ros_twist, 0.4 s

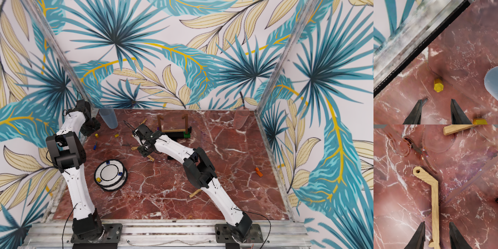R 396 149 53, 31 35 -88, 75 -66 0, 33. L 508 474 62, 24 20 -95, 73 -69 4, 36. Camera -110 -60 911, 63 -2 -78, 0 -100 2

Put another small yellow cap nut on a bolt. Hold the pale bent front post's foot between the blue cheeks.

right_twist: {linear: {x: 0.000, y: 0.000, z: 0.000}, angular: {x: 0.00, y: 0.00, z: 0.00}}
right_gripper: {position: 0.034}
left_twist: {linear: {x: 0.000, y: 0.000, z: -0.001}, angular: {x: 0.01, y: -0.01, z: -0.01}}
left_gripper: {position: 0.037}
